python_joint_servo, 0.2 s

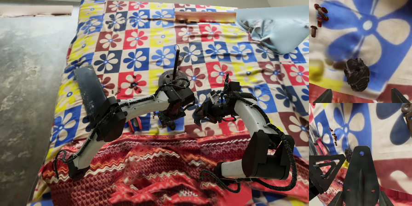R joints -3 81 57 -55 -37 11, 268 -222 121, 17 59 -79, -13 -78 -61, 45. L joints -58 131 114 -63 -6 -84, 275 -92 66, 18 -8 -98, 43 -89 16, 75. Camera -145 -6 864, 54 0 -84, 4 -100 2
right.servo_j([-0.054, 1.421, 0.986, -0.966, -0.647, 0.189])
right.gripper.move(0.045)
left.servo_j([-1.012, 2.293, 1.997, -1.108, -0.109, -1.458])
left.gripper.move(0.075)

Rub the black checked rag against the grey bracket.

right.servo_j([-0.062, 1.407, 0.986, -0.949, -0.672, 0.174])
right.gripper.move(0.000)
left.servo_j([-1.014, 2.291, 1.994, -1.105, -0.112, -1.459])
